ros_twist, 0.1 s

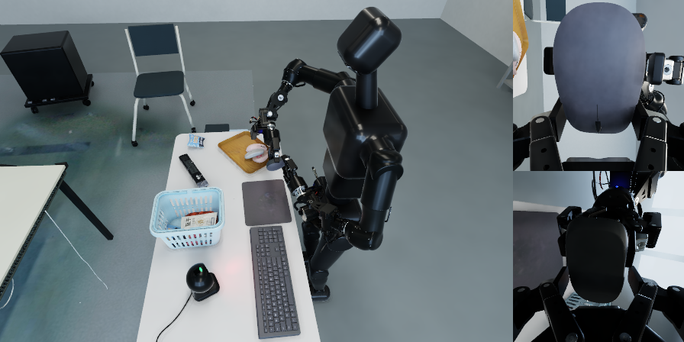R 287 -62 197, -5 92 -40, -9 39 92, 78. L 250 -84 201, 33 -93 17, -1 18 98, 61. Camera 409 851 1079, -3 -71 -71, -100 5 0

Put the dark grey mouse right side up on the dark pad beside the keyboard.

right_twist: {linear: {x: 0.000, y: 0.000, z: 0.000}, angular: {x: 0.00, y: 0.00, z: 0.00}}
right_gripper: {position: 0.081}
left_twist: {linear: {x: 0.000, y: 0.000, z: 0.000}, angular: {x: 0.00, y: 0.00, z: 0.00}}
left_gripper: {position: 0.020}
